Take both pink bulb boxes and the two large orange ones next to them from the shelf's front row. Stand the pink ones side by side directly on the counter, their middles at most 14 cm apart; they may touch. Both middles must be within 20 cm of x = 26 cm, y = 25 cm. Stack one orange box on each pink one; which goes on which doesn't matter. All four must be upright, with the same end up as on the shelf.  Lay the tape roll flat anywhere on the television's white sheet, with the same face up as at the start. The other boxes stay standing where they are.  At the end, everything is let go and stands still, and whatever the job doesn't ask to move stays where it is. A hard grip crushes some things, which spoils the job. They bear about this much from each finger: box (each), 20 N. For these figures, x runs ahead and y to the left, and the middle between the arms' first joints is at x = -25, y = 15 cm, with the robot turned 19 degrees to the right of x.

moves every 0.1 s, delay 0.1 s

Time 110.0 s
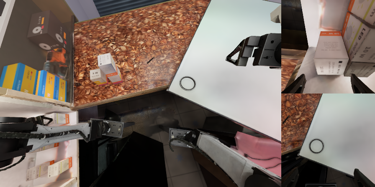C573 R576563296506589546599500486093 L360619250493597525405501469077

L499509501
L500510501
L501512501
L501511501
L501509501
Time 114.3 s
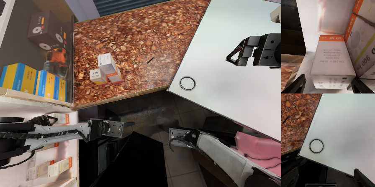C573 R576563296506589546599500486093 L360626250493597525405501467077

L500510499
L501512499
L501512499
L498508498500500501495
L495505498500500501495
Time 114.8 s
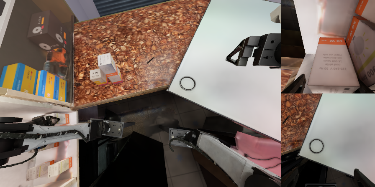C573 R576563296506589546599500486093 L360629250493597525405502467076

L495502498500500501495
L496501498500500501495
L497499498500500501495
L497499498500500501495
L498499498500500501495
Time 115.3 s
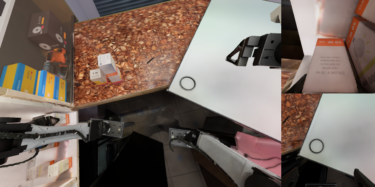C573 R576563296506589546599500486093 L359631250493597525405501467067

L498499498500500501495
L499499498500500501495
L499499499500500501495
L499499499500500500495
L499499499500500500495
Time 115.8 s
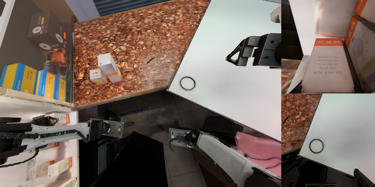C573 R576563296506589546599500486093 L359631250492597525405501467058

L499499499500500500495
hold
hold
hold
hold
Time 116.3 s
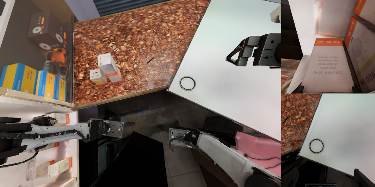C573 R576563296506589546599500486093 L358631250492597525406501467055

L503492500
L505484500499501500500
L515476498498506502500
L524470497497510504500
L536470496496515506495
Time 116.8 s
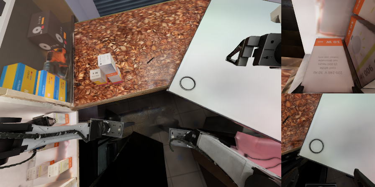C573 R576563296506589546599500486093 L360627250492597525405500470055

L546477496495518505508
L545488496495516502500
L545490499494517502500
L545490501494518503500
L542490502494517503500
